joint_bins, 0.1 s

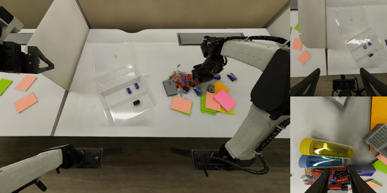R joints 3 122 91 -60 0 74, 397 -286 20, -2 1 -100, -94 -33 1, 43. L joints 12 77 97 -84 7 12, 275 348 296, 46 -2 -89, -3 -100 1, 94. Camera 57 5 554, 41 1 -91, 1 -100 -1

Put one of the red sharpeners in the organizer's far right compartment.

128 130 129 128 128 128 114 128 128 128 128 128 128 255
